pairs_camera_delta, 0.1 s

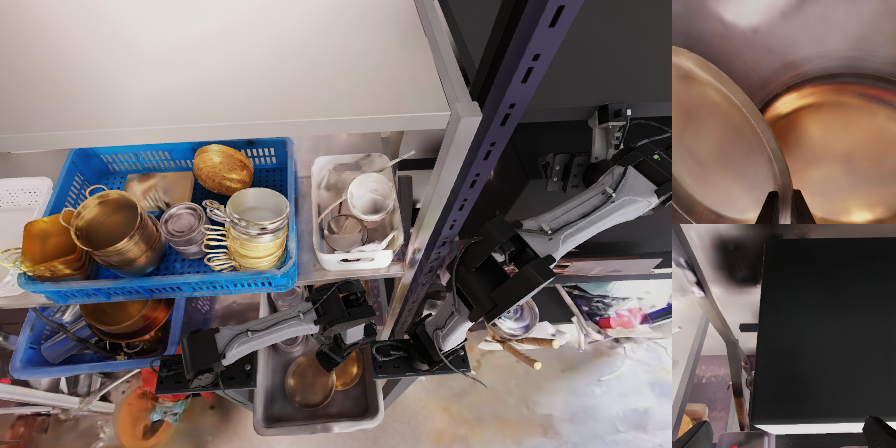R 439 -120 704, -4 -43 90, 100 -5 2, 92. L -23 441 1186, -23 62 75, 72 -41 56, 9. Camera 1307, 0 -53 -85

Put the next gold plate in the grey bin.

R: position x=+0 y=+0 z=+0 | L: position x=-30 y=+24 z=+1 rotation rx=-5.1 ry=-5.6 rz=+0.6 grip=-9
